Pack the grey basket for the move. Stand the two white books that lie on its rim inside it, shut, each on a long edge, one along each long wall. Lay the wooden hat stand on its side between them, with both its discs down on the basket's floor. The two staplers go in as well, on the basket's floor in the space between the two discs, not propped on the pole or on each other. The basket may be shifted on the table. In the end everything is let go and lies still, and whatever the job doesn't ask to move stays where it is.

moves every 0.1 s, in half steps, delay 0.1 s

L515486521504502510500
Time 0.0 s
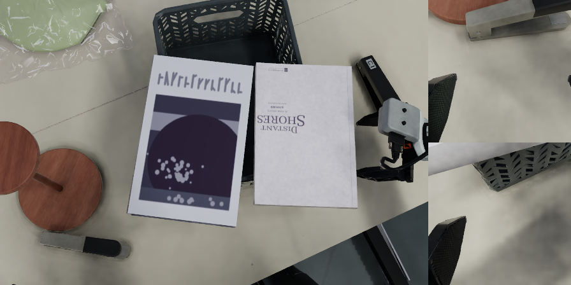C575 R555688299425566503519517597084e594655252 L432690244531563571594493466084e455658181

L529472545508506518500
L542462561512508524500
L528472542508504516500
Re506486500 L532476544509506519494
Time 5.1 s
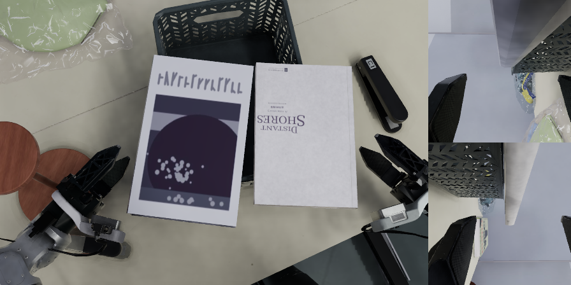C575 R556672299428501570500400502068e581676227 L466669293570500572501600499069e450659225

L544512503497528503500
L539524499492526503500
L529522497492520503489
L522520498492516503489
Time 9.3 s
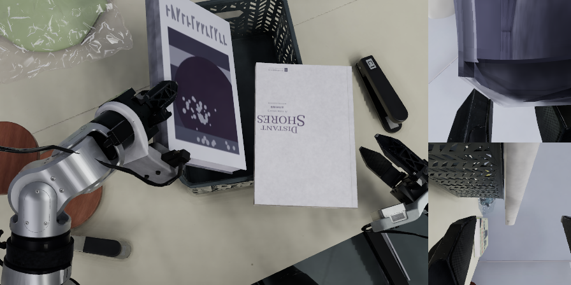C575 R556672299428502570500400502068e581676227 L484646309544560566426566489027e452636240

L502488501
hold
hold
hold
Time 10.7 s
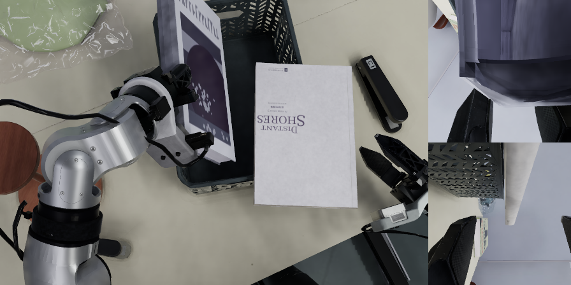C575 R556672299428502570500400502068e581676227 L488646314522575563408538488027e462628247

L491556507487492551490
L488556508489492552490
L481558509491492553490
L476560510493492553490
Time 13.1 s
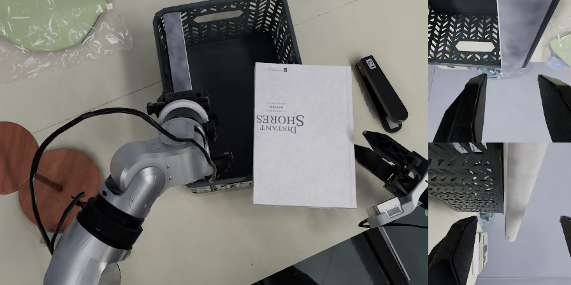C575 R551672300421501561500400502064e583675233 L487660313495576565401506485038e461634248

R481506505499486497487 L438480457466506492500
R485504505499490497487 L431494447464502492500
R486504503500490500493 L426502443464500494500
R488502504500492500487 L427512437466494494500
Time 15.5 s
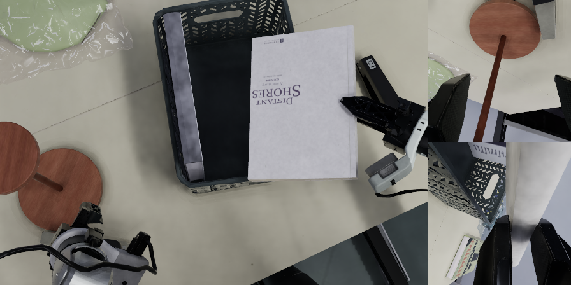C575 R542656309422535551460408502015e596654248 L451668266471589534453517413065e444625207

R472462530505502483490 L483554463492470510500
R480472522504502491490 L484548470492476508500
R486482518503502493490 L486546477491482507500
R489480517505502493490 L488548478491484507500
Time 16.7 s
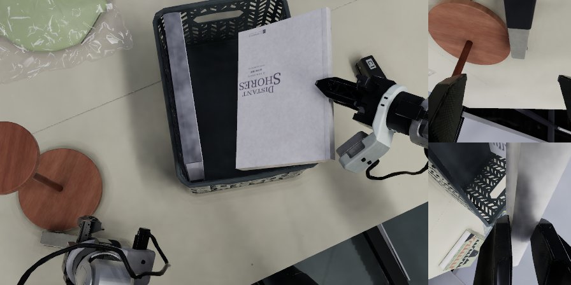C575 R535655315432554550438421501015e594643258 L448681262459588525479518404069e443631213

R499474508506502507490 L494520482488500504500
R499472508508502508490 L496520483488502504500
R501472509508502508490 L495520481488502504500
R499474508506502507490 L497518481488502504500
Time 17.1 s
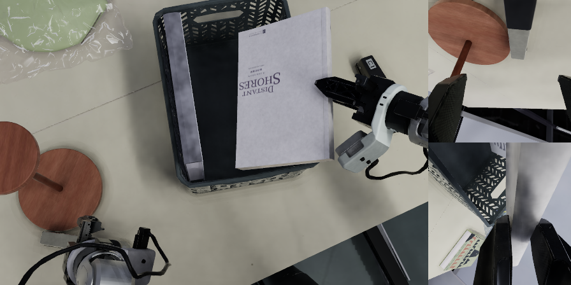C575 R535654315432553551438421501015e594642258 L448682261459588525480518404069e443631213

R498482506504500506490 L496512488492500503500
R499492502 L497508492
L498506495
hold
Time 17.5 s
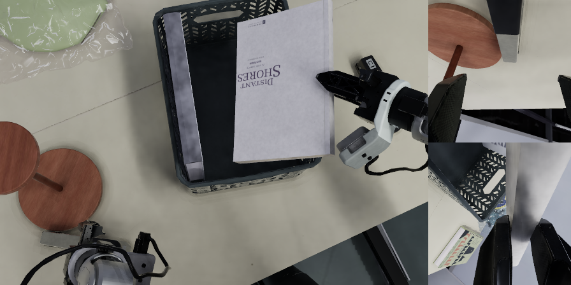C575 R535651316431550552441419499015e594642258 L448684260458588521479513403069e443632213

hold
hold
R490512513502500484490
R481522525507500468490
R478536532508502456490
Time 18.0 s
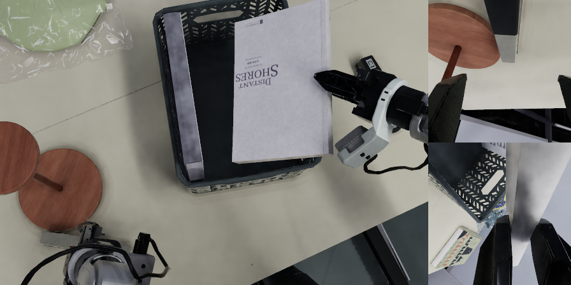C575 R533651317432551552438421496015e593641260 L448684259457588521479513403069e443632213

R485556531501502451490
R492560525498500447490
R496556520496498446490
R502552516495498446490
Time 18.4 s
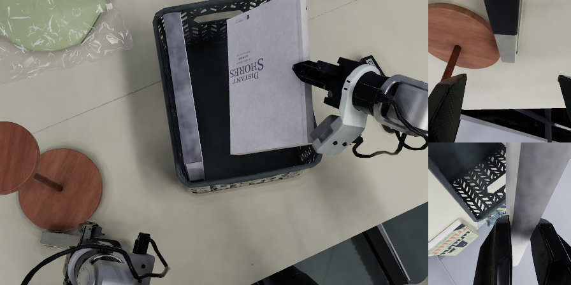C575 R527655321444564553421439491015e586639268 L448684259457588521480513403069e443632213

R505544515496498446490
R508540512496498446490
R511536511496496446490
R515532511496496446490
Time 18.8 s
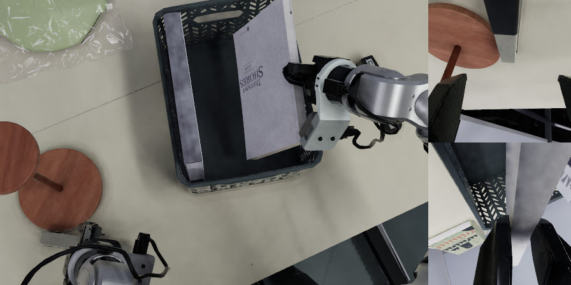C575 R526660323462578549408462489015e578638275 L448684259457588521480513403069e443632213

R518528510498496447490
R522528509498498447490
R522528509501498446490
R520530508502498453490
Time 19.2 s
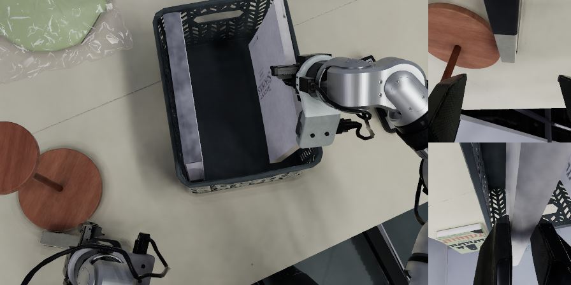C575 R527664324482587546402488485015e571636280 L448684259457588521480513403069e443632213

R520532508504498458490e477480508
R518530510505500472490e493482501
R516532509505502483490
R513530505504502491490
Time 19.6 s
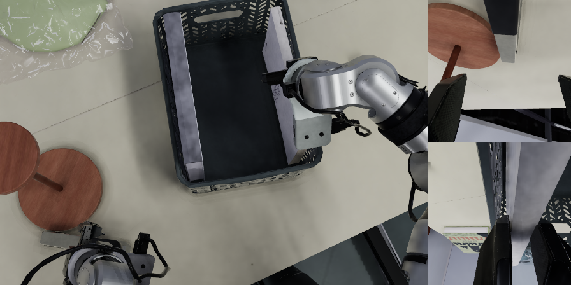C575 R528670324496589546402505483015e567635281 L448684259457588521480513403069e443632213

R510520506506502492490
R510508508506502496490
R508502508504502500490
R509502504501500503514
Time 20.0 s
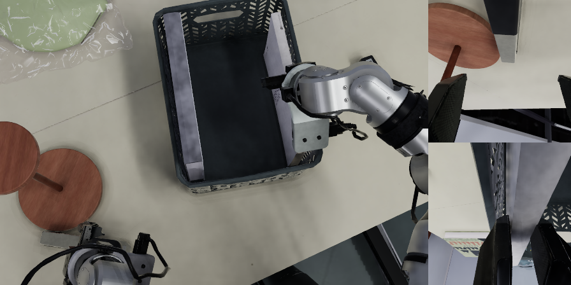C575 R528673324496589546401504484015e568636281 L448684259457588521480513403069e443632213

R507500503501500507512
R506500502501500503510
R507500503
R506472502503496497500e503478499
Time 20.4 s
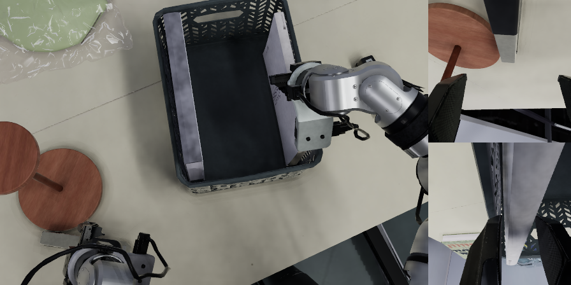C575 R528673324491589545401498484026e570635280 L448684259457588521480513403069e443632213

R508444501504492500500
R510446498504480506500
R508466492500468511500
R501478487497460512500
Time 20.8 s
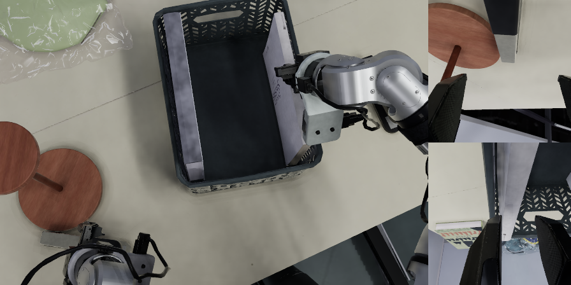C575 R528665325482587546403493476026e571631279 L448684259457588521480513403069e443632213

R495482485494460510500
R487492473481464503500
R481500462471470497500
R475516451463482485500
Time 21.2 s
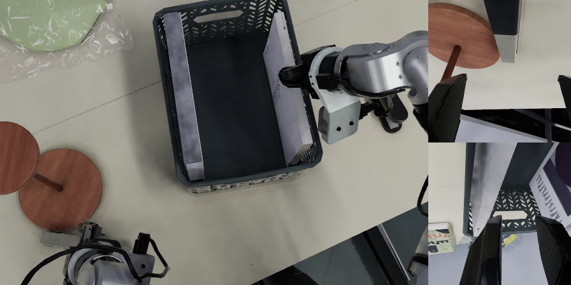C575 R524660321464587534412481456026e570629279 L448684259457588521480513403069e443632213

R476528442457492478500
R476540442458504470500
R480546444460510466500
R483552447463518465507
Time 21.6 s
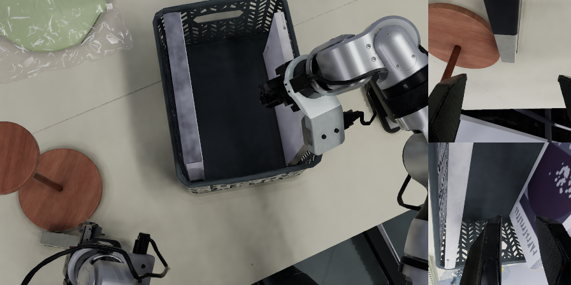C575 R518663312471595512413479456026e561625282 L448684259457588521480513403069e443632213

R484554450465522464507
R488562452470524462507
R488566452472524462500
R498548469484516472500
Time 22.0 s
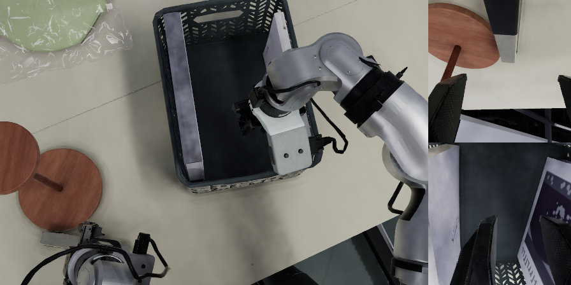C575 R513672302488599494405487470035e554626283 L448684259457588521480513403069e443632213

R504550476488512476500e476502501
R508550482491510479500e478504500
R508556482491508479500
R508546486492508482500
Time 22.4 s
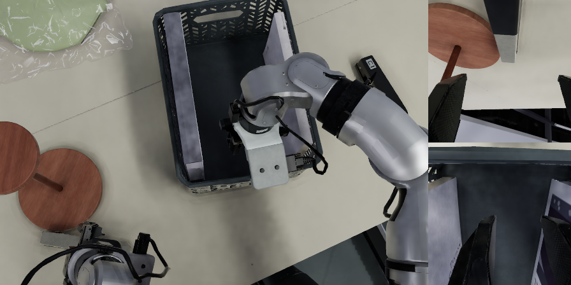C575 R511680297498599486402495479035e550627283 L448684259457588521480513403069e443632213

R508536490495506485500
R510528496496504488500
R512526498498502488500
R512524498499500491500
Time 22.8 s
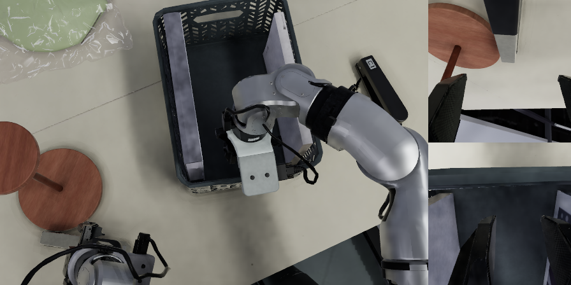C575 R511686295501598481402498483035e548630283 L448684259457588521480513403069e443632213

R513520501501500492500
R514520502502498490500
R516522502503498488500
R516522502503498488500
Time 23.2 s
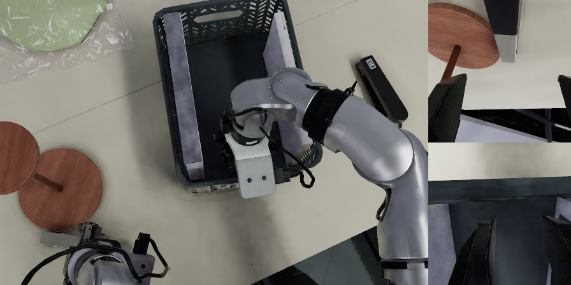C575 R510689294501598479401497484035e547632283 L448684259457588521480513403069e443632213

R517516505502498490500
R516510504504498491500
R515506506504498491500
R516506504504498491500
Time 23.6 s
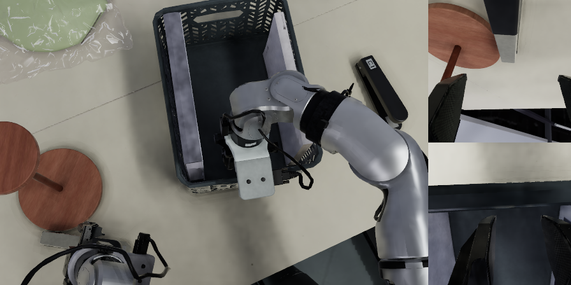C575 R510691294501598479401498485035e546633283 L448684259457588521480513403069e443632213

R517504507504496491500
R517504507504496491500
R513504505503498493500
R506502502
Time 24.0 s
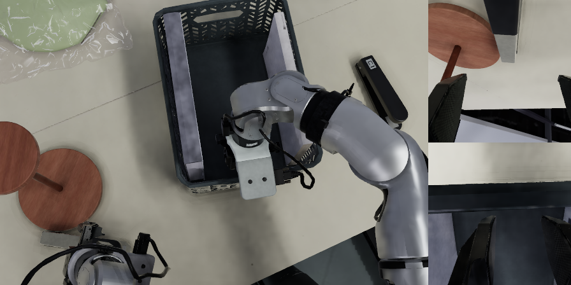C575 R511691294503598479401500484035e546633283 L448684259457588521480513403069e443632213

hold
hold
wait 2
R501500492
R502500486
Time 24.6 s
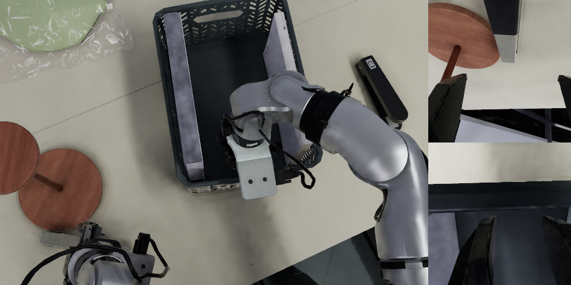C575 R512691294505598480401501484035e547633283 L448684259457588521480513403069e443632213

R504500480
R503500477
R504500474 L498528506
R504500469 L495558513
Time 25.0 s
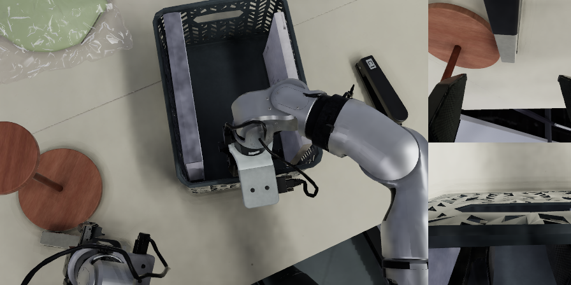C575 R513691291505598480401502484035e549631283 L448685259458588521479513403069e443633214

R503502477 L493550512
R503504467 L489542511
R504504460 L489542511502502501500
R507502451 L493546512502502501496
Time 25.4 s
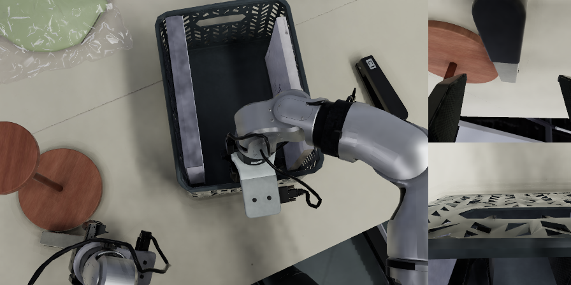C575 R514691288505598482401502485035e552629283 L447694261458588520479513403069e443637217

R507504447 L491540511
R506504448 L495530511502502501489
R506504450 L492524508502500501491
R504504458 L496518505500500500488
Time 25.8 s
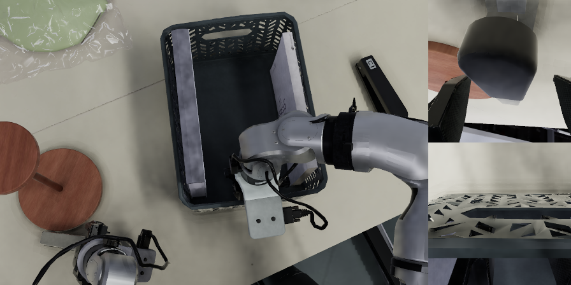C575 R515691281505598482401503485035e554627283 L446701262458588521479513403060e443641219

R504504465 L498516504500500500492
R503502471 L499510502500500500460
R504502476 L500506500500500500460
R501502483 L500502500500500500474
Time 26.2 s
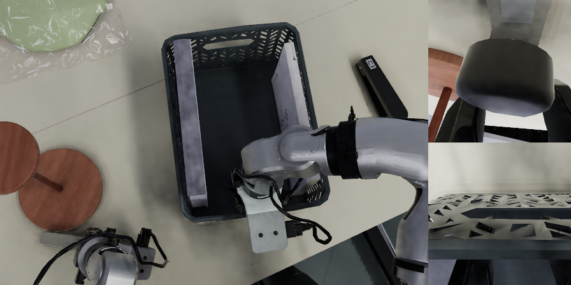C575 R515691277505598482401502485035e555626283 L446703263458588522479513403032e443643219

R500502489 L500500500500500500485
R498496499 L502500501500500500485
R497490507 L502500501500500500485
R496462509 L505470504497510501490
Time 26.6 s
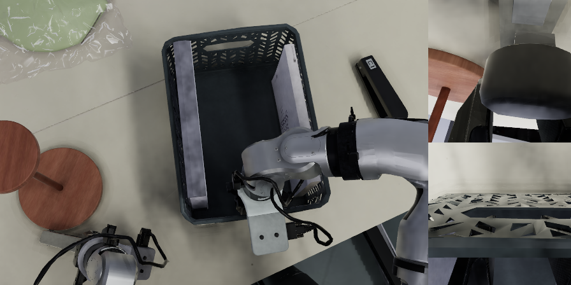C575 R516691276505598482401503484035e556625282 L446703263458588521479513403026e443642219

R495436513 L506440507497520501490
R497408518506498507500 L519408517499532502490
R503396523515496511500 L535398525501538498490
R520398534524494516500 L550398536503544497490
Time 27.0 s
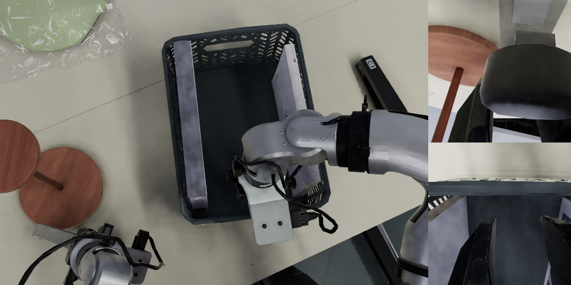C575 R515679280505599486401502483035e558620281 L446692264459587526468512406026e443636216

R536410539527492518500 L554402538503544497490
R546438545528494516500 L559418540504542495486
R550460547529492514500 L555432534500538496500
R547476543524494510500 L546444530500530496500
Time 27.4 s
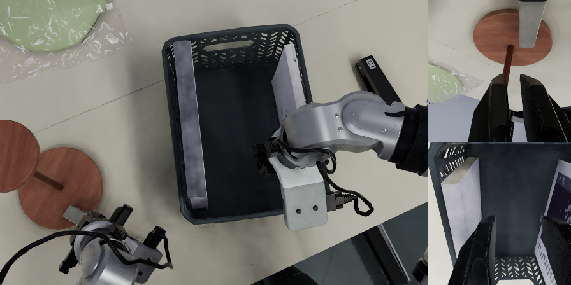C575 R522664288494600502402495481035e568615275 L455676271468587538445515418011e443628214

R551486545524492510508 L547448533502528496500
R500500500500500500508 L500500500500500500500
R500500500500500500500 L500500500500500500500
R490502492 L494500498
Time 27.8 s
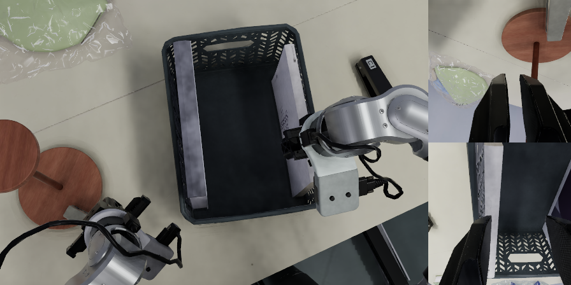C575 R526662293492599511403495477043e575615272 L459672273472588540438515423010e444626216

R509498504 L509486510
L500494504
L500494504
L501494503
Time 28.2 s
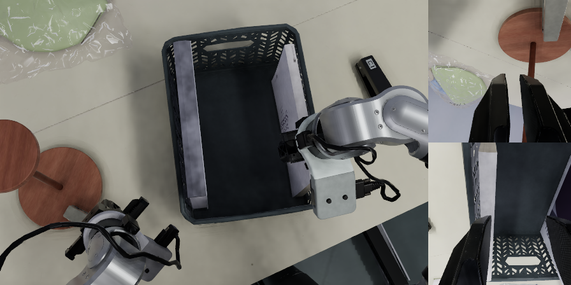C575 R528662293491599511403494478043e574615272 L460671274473587541436515425010e444627216

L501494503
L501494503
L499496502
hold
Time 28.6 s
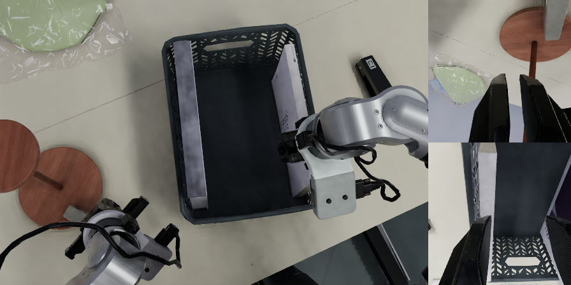C575 R528662293491599511403494478043e574615273 L460670274473587542436516425010e444626216

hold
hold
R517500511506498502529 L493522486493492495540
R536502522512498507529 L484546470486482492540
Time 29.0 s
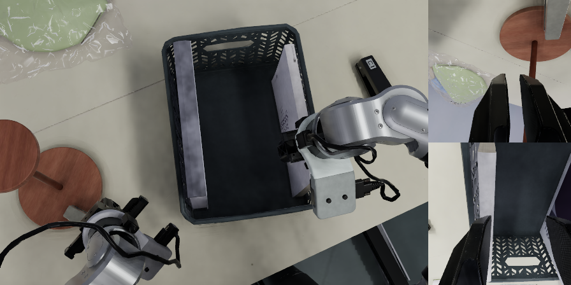C575 R528662293490599511403493478049e575616272 L460670274473587541436516425017e444627216

R550502532516496509517 L488554462481476499540
R550502532518494508500 L496550462480474507529
R544504529517494505500 L500542470483476515516
R546506530516496504500 L496540474483474519505
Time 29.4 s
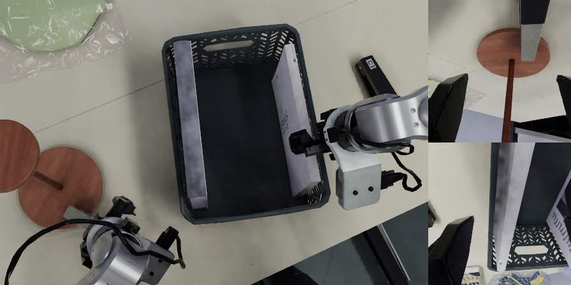C575 R535662298484597519404489476071e581617268 L459678269469591528447508416069e444629218

R544510529514496504500 L490554487490484513500
R544510529514498504500 L482570497497492507500
R528506520510498502500 L480552500500496504500
R528508520509498499500 L486544507e504508512
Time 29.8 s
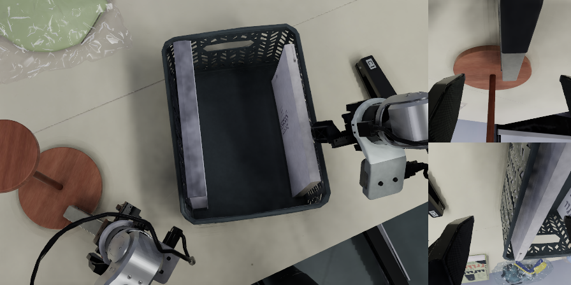C575 R543663303481595527404488474071e585619265 L458688266461590519454499411072e444634225

R532512522509498499500 L488546508e505510515
R540516528511500500500 L486552503499500502493
R540516528511500500500 L487548499500500500493
R538514529509500499500 L490534502502500501488
